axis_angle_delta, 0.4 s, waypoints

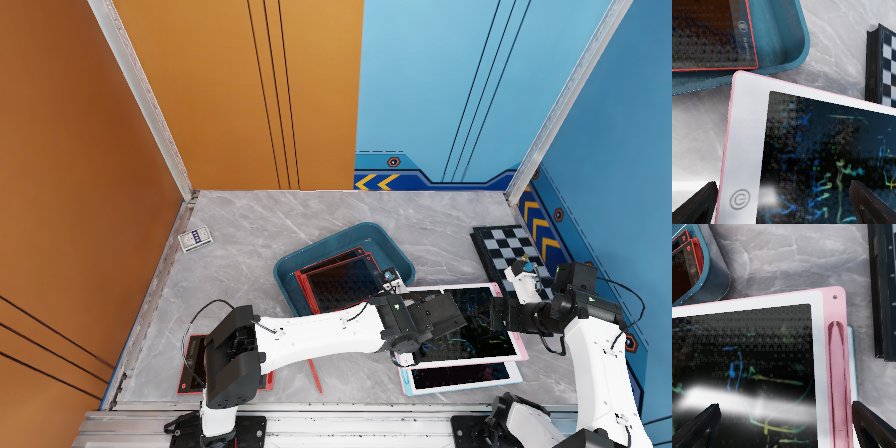R 214 -318 148, 44 28 -85, 6 -96 -29, 95. L 200 -114 164, 54 -27 -80, 17 -89 41, 95. Camera -126 54 875, 64 0 -77, 0 -100 0

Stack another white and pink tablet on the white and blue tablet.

right position: -3.5 -0.3 -5.8; rotation: 0.72 0.62 -0.29 8.4; gripper: 9.4
left position: -1.4 -3.6 -4.7; rotation: -0.85 0.05 -0.52 3.2; gripper: 9.4
